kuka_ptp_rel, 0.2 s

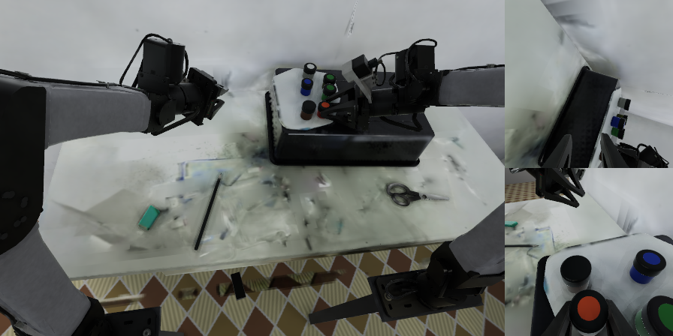R joints -4 102 60 -15 -61 -54, 392 -180 133, 32 87 -39, 94 -34 0, 32. L joints -23 106 64 10 21 -78, 449 60 134, 59 -63 -50, 34 -37 87, 30. Camera -27 80 567, 53 -13 -84, -14 -99 6

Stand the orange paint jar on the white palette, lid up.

R: PTP_REL {A1 0.00, A2 -0.03, A3 -0.05, A4 0.82, A5 -0.35, A6 0.20}
R: GRIP(25.9)
L: GRIP(30.5)
